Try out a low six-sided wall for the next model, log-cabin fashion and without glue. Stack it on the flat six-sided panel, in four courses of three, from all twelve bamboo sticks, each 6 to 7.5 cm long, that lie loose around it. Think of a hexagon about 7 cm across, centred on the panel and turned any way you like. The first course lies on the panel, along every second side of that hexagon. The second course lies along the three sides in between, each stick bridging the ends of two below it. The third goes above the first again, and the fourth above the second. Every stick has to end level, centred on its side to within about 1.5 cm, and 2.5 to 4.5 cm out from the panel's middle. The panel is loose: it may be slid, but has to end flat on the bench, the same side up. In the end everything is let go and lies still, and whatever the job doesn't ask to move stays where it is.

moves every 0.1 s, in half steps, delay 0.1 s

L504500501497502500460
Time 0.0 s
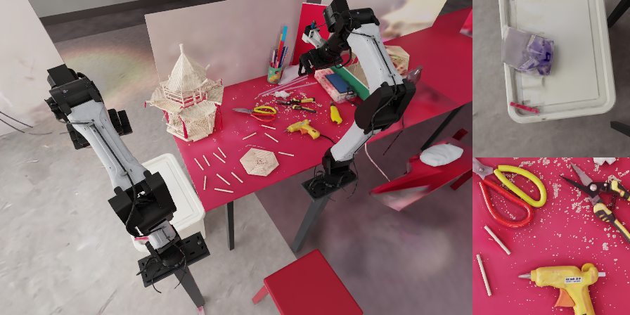C552 R564633453477587544589501546095 L407633374480587545591500542095

L510500501496504499460
L524500503491508498460
L537498504487510496477
L557512506484512497486
L568528502480512495500
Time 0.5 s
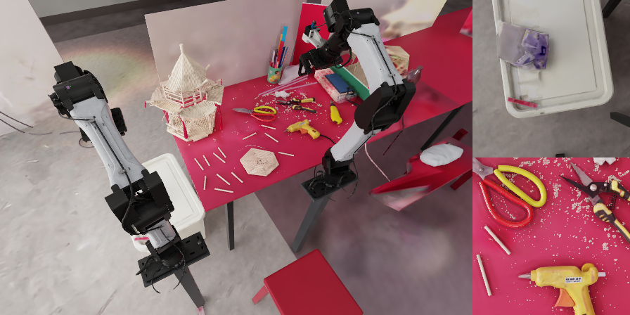C552 R564633453477587544589501546095 L411633376483589543593501537035

L571550499480508495500
L565564494480504495500
L558564493483502498500
L550558499492500500500
L547556505496500502500
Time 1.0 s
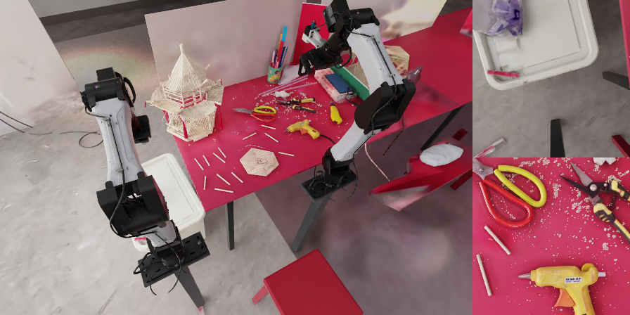C552 R564633453477587544589501546095 L428646377491595530597501525034

L547560508496500502500
L534542510
L533544511499498501500
L535548512499498501500
L544560510496500502500
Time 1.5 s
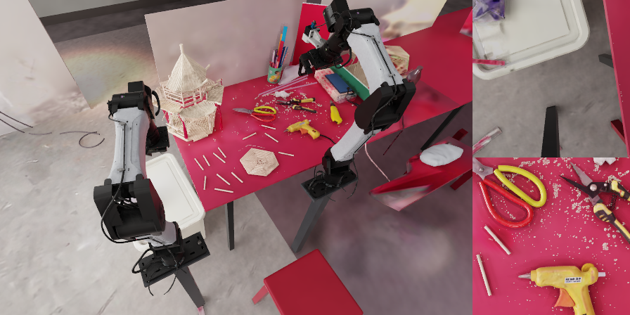C552 R564633453477587544589501546095 L437658378493597525598502521034

L536548508497500500500
L534548510497500500500
L537554512497500500500
L546568512492502500500
L539558511493502499500
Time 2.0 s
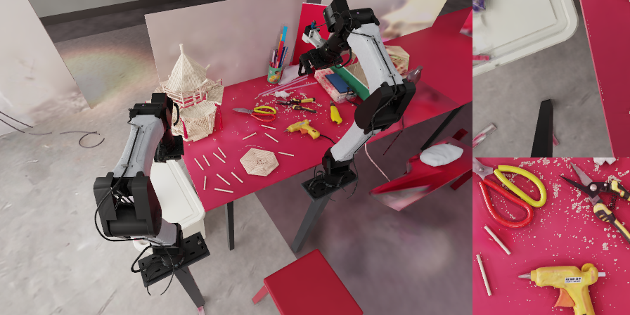C552 R564633453477587544589501546095 L447669379495598520599502516034

L535556512494500500500
L539558514494500500500
L549568512492502500500
L540560509492502500500
L537558509493500499500
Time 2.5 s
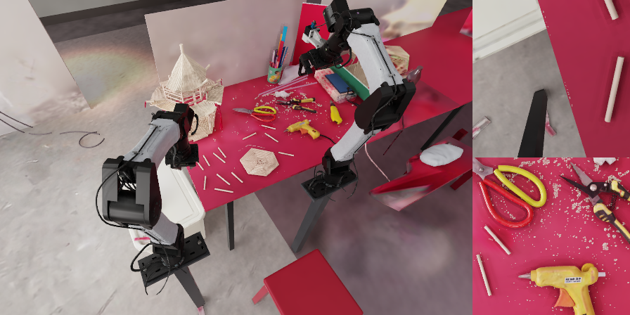C552 R564633453477587544589501546095 L456682381496599514599502510034

L537556509493502499500
L541560508490504499500
L530544503493502499500
L524536500491502498500
L523532499491502498500
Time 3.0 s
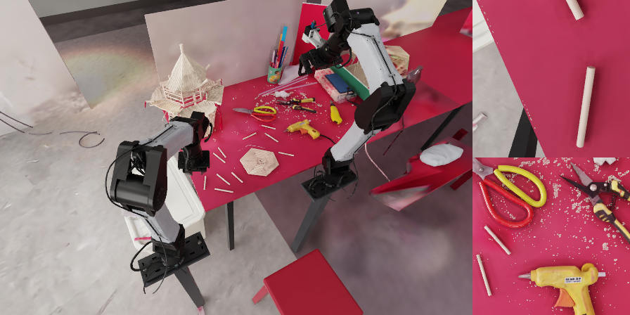C552 R564633453477587544589501546095 L462690383496599510600503507034

L524536497489504498500
L522534496489504498500
L515522495493502496500
L511518494493502496500
L510518492490504496500
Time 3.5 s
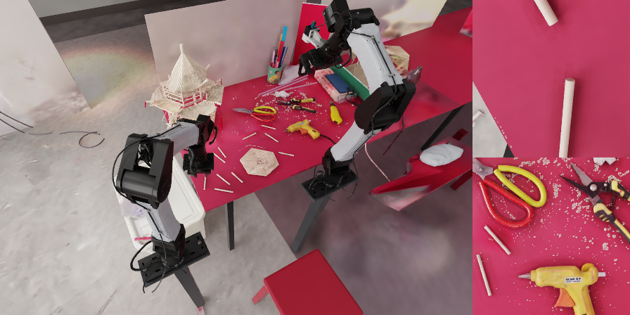C552 R564633453477587544589501546095 L466695384498600507600502505034

L509522490486506498500
L509522490486508498500
L508518494489508498500
L508514497490508496500
L507508498493506496500
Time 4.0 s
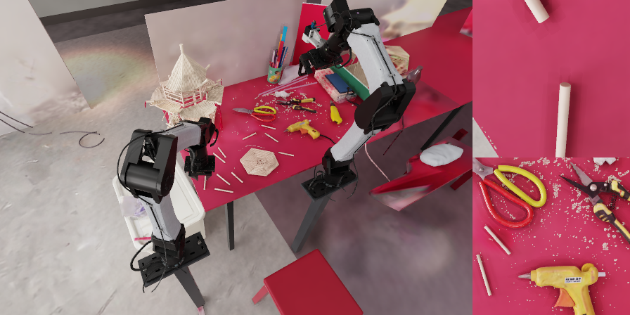C552 R564633453477587544589501546095 L466700383498600501600502502034

L506502500496504496500
L504498498
L504496498
L504496498
L503496497
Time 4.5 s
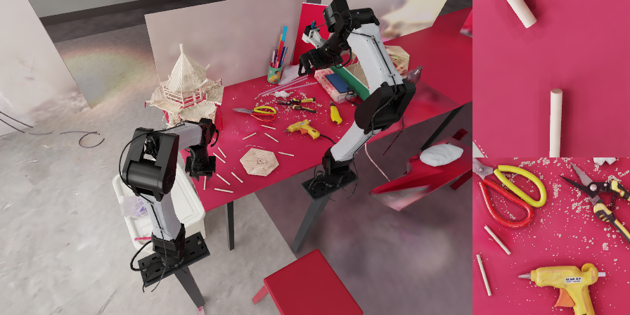C552 R564633453477587544589501546095 L467700383499600500600501501034

L503496497
L501498496
L500500494
L500500494
L498500496
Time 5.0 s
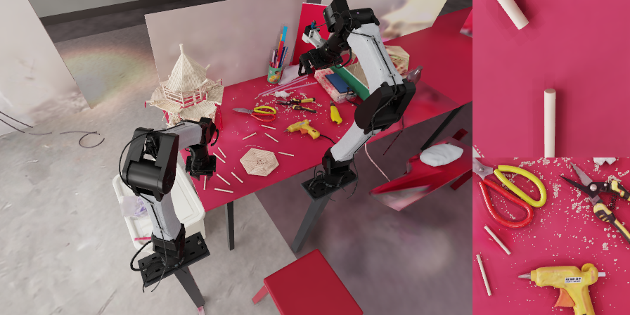C552 R564633453477587544589501546095 L467700383500600500600500500034

hold
hold
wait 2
L500508500
L500512500
L500516500
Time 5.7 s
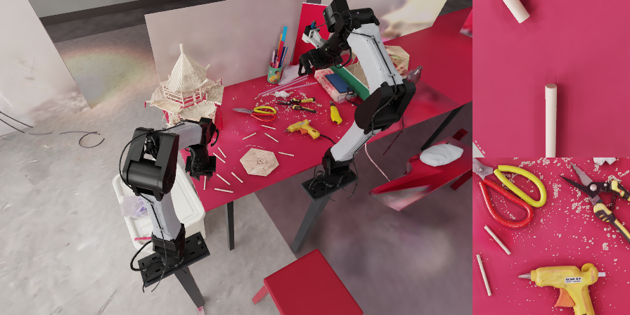C552 R564633453477587544589501546095 L467700383500600499600500500034

L499520501
L499522499
L497524497
L497526494
L497526497500500503500
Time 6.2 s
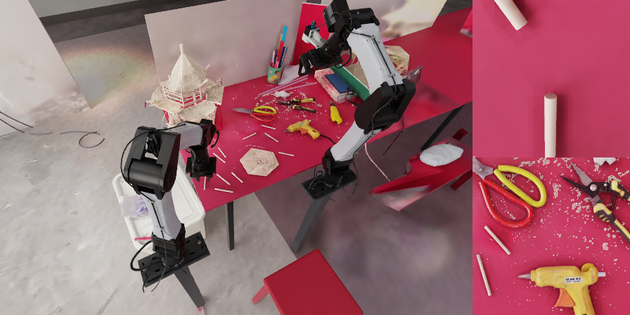C552 R564633453477587544589501546095 L467702383500600499600500500034

L497526497
L497526497
L497526497
L496524496
L497524497
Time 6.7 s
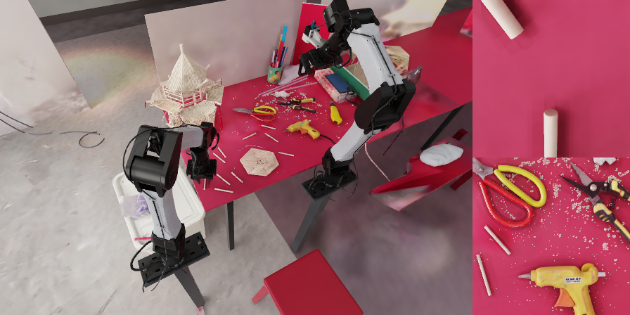C552 R564633453477587544589501546095 L467706383500600498600500500034

L497522497
L497522497
L496522496
L497522494
L497522494
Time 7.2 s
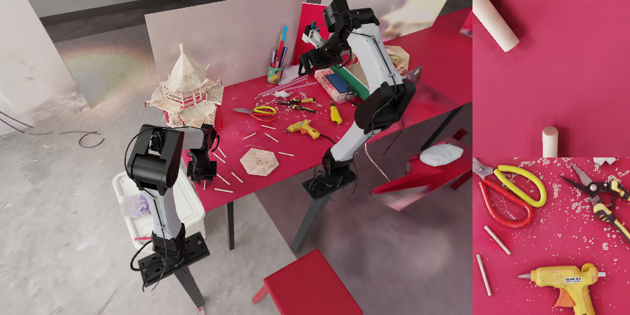C552 R564633453477587544589501546095 L467708383500600499600500500034

L496524496
L500500500500500500500
L500500500
hold
hold
hold
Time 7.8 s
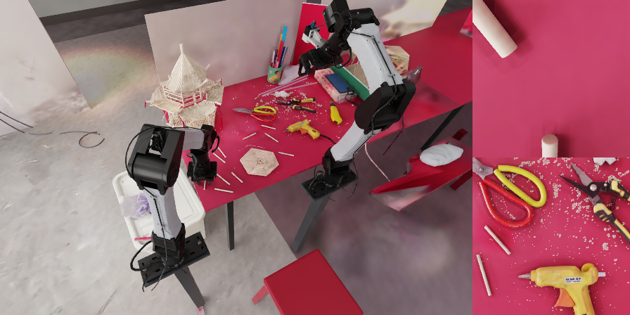C552 R564633453477587544589501546095 L468709384500600499600500500034

hold
L500502500501500501466
L500502500501500501466
L500502500500500500486
hold
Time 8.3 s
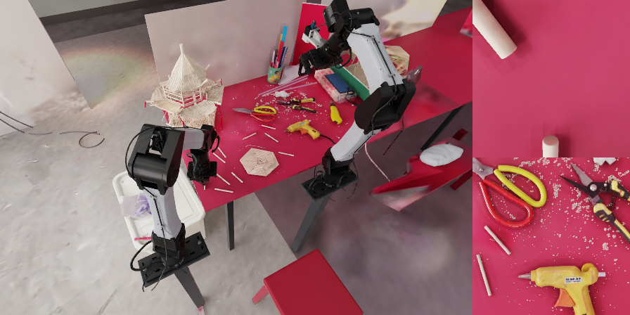C552 R564633453477587544589501546095 L468709384500600499600500500004

L500490500
L500478500
L501456501500514500497
L503436503503526500497
L510440504503540500497
L516450501503550500497
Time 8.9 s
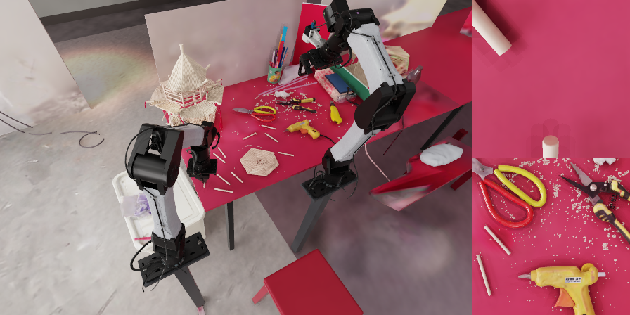C552 R564633453477587544589501546095 L468703385500600499600500491004

L526470502500554500497
L533482503500556500497
L542488511500556500497
L550494513500556500497
L558498517499556501497
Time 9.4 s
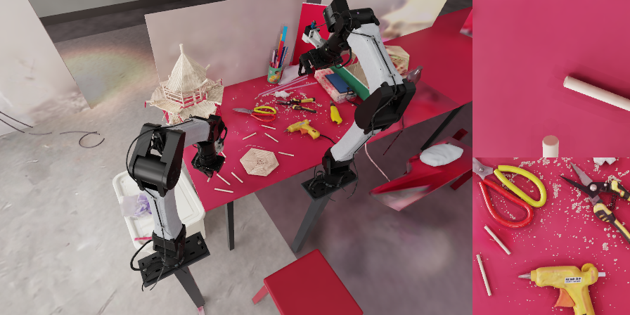C552 R564633453477587544589501546095 L476700387500600500591500458004

L563498519499556501497
L565496521500556500497
L563498522500554500497
L562498518499554501497
L563498519499554501497
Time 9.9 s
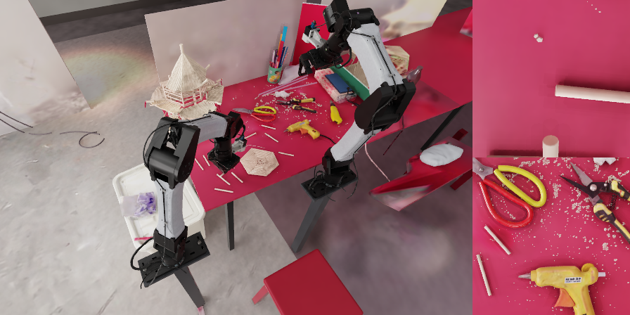C552 R564633453477587544589501546095 L490700392500600500571500430004

L563498519499556501497
L562498518499556501497
L562498518499556501497
L562498518497554503497
L559500515499556504497
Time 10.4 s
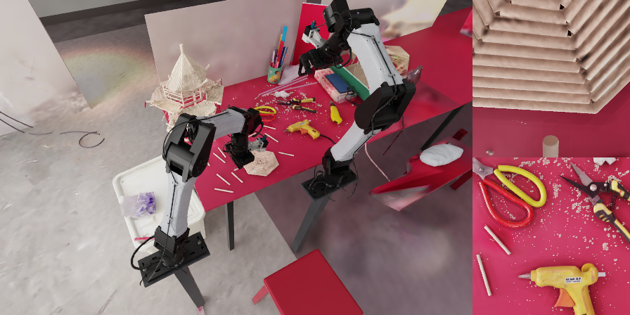C552 R564633453477587544589501546095 L504700397501600501543500410004

L557500514499556504497
L549502509499556504497
L543500509496556504497
L532500507496556504497
L526500504496556504497
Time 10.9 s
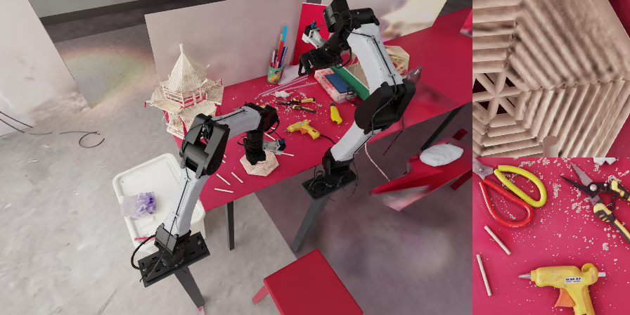C552 R564633453477587544589501546095 L516699401501600502510501401004

L514508499496556504497
L508512497497556503497
L503520494497540503497
L501522496497526503497
L501526496499516501497
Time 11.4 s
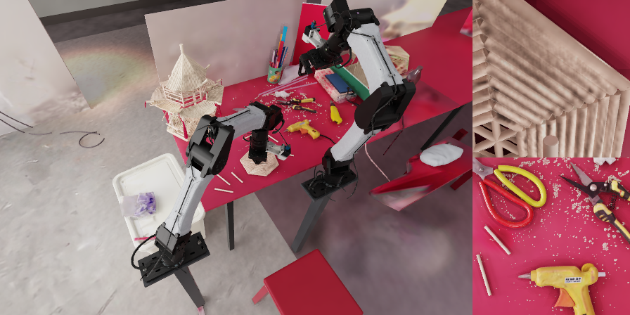C552 R564633453477587544589501546095 L518700402500600501483501402004

L500524497499510501497
L500524497499506501497
L500526497
L498526496
L498526496
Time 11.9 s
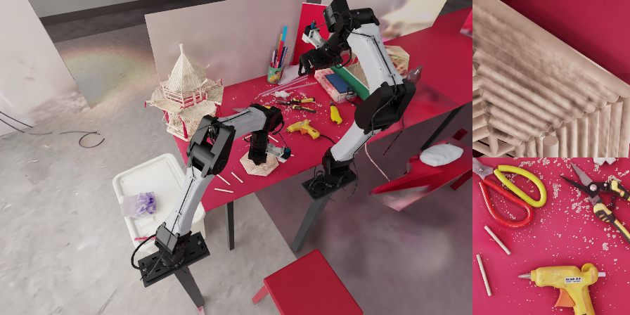C552 R564633453477587544589501546095 L518703402500600501479501402004

L498520496
L498516496
L498514496
L498514493
L498512496
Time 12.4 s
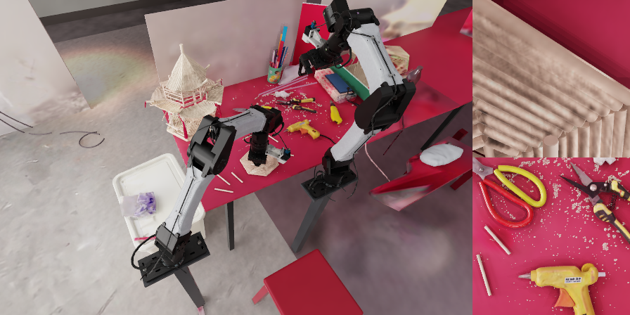C552 R564633453477587544589501546095 L518704402500600500479500402004

L498510496
L501504499
hold
hold
hold
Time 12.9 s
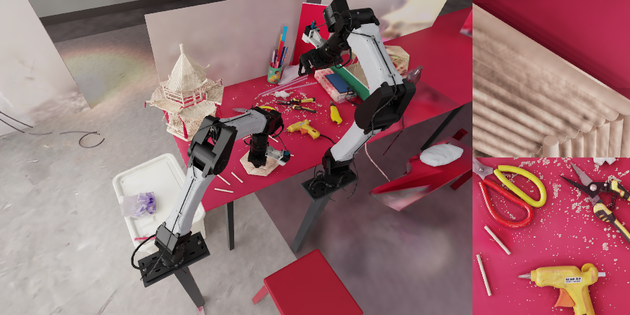C552 R564633453477587544589501546095 L518705401499600500478500402004

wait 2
L499500501500500500527
L499500501500500500527
L499500501500500500519
hold
L500484503
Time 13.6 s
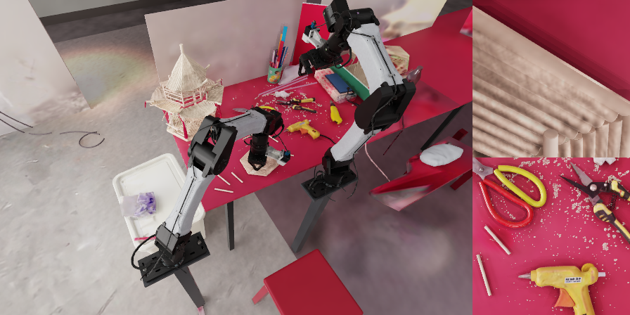C552 R564633453477587544589501546095 L518705401499600500478500402029

L500466503503500497500
L500442503
L497422500506500497500
L485420489507500495500
L469426478507500495500
L447438460507498495500
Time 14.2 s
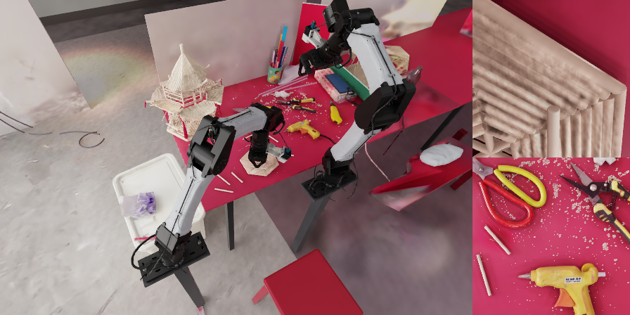C552 R564633453477587544589501546095 L517700400499600500478500402029

L437452451507498495500
L443466462507498495500
L443472470510498492500
L443476473511498491500
L440476468510498492500
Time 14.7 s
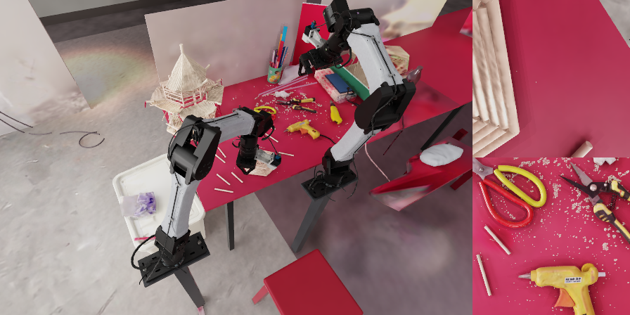C552 R564633453477587544589501546095 L504698388498600498478498402029

L440480468511498491500
L442486469511498491500
L442494469510498492500
L452506476508500494500
L462514482508500494500
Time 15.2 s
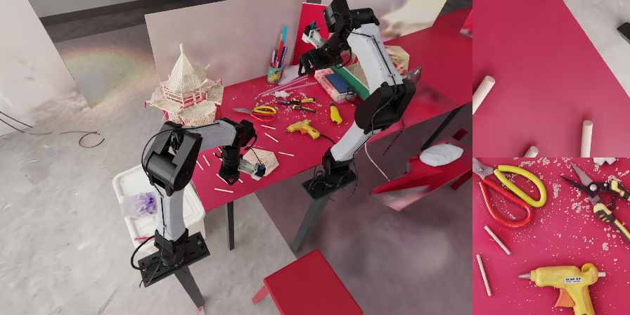C552 R564633453477587544589501546095 L491699379498600499479498402029

L470520486508500494500
L481506497508500494500
L492504506510498492500
L496502510510498492500
L495508506507498495500
